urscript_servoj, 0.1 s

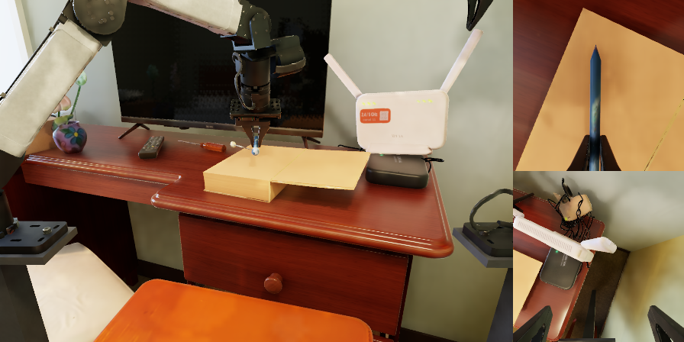R joints -12 76 97 -83 -5 -11, 273 -442 322, 49 -1 -87, 0 -100 1, 93. L joints -58 131 115 -64 -17 -58, 303 15 88, 34 2 -94, 2 -100 -1, 11. Camera -410 -9 273, 94 3 -34, 3 -100 -1
servoj([-0.2072, 1.3181, 1.6950, -1.4495, -0.0902, -0.1914]) # right
rq_move(3) # right
servoj([-1.0067, 2.2887, 2.0020, -1.1084, -0.2943, -1.0069]) # left
rq_move(225) # left

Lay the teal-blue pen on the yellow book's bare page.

rq_move(1) # right
servoj([-1.0105, 2.3252, 1.9744, -1.0484, -0.2959, -0.9927]) # left
rq_move(255) # left
